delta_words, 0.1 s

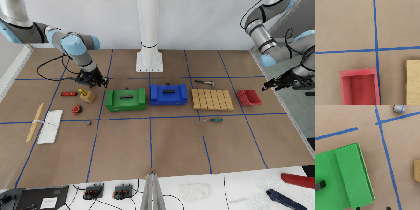R -345 619 422, 0 100 0, -98 0 20, 40. L 789 566 391, 4 100 -3, -100 4 0, 88. Camera 807, 5 91 42, 100 -5 0

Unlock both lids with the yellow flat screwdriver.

R left 107 up 10 near 3 ccw 17 tipright 1 close 1
